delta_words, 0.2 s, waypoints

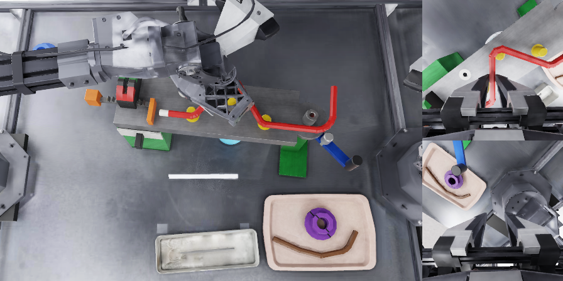R 331 551 146, -3 100 0, 75 3 66, 28. L -1 574 252, 13 98 16, 74 2 -68, 9. Camera 794, -1 96 29, 100 1 0

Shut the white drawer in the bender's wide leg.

R left 2 down 4 away 1 tipaway 1 cw 1 tipright 2 open 1 L left 1 down 1 tipnear 1 close 9
